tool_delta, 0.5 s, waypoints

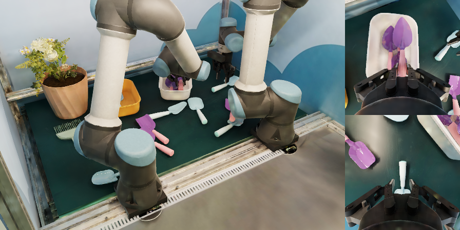R 255 766 1354, 1 100 0, -67 0 75, 46. L 40 752 1282, 10 93 34, 99 -10 0, 22. Camera 830, 0 59 80, 100 0 0

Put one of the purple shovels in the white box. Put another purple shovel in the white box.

R500498501500500500501 L496500516500500500516
